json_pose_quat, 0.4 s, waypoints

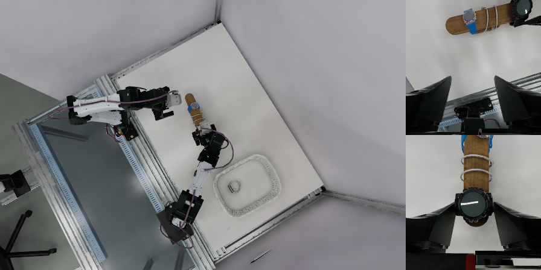R 347 43 87, 11 83 -54, 99 -13 0, 70. L 243 217 214, 53 -19 -83, -34 -94 0, 84. Camera 246 -106 1397, 7 10 -99, 86 -51 1
{"right": {"position": [0.347, 0.043, 0.087], "rotation": [0.313, -0.661, -0.579, -0.361], "gripper": 0.070}, "left": {"position": [0.243, 0.217, 0.214], "rotation": [0.049, 0.942, -0.166, 0.289], "gripper": 0.084}}

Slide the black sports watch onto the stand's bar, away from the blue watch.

{"right": {"position": [0.357, 0.067, 0.078], "rotation": [0.307, -0.668, -0.573, -0.363], "gripper": 0.056}, "left": {"position": [0.242, 0.217, 0.213], "rotation": [0.047, 0.944, -0.166, 0.283], "gripper": 0.085}}
